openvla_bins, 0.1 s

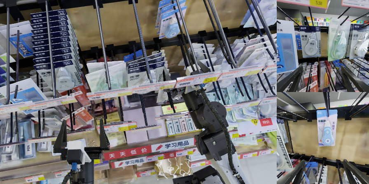R 113 -83 788, -38 -91 16, 92 -36 12, 87. L -144 83 722, -2 -99 12, 100 -2 2, 92. Camera 1140, 0 -36 -93

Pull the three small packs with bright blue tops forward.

126 118 133 127 129 128 237 128 128 128 128 128 128 255
